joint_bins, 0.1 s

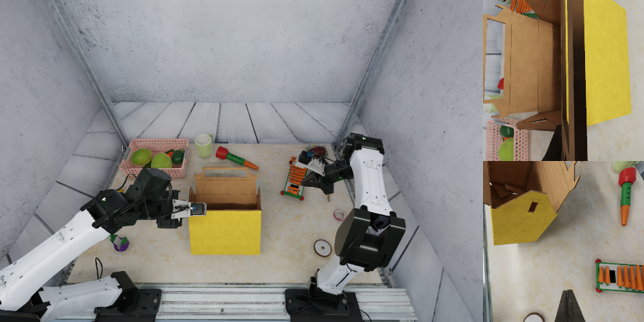R joints -15 94 95 -91 -42 -90, 302 -270 258, 17 64 -75, 96 -26 -1, 0. L joints -42 61 66 -55 6 54, 202 101 256, 40 -49 -77, -89 0 -47, 2. Camera -145 -56 875, 66 0 -75, 0 -100 1

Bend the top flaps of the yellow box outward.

128 128 128 128 128 128 0 133 131 128 131 131 131 0
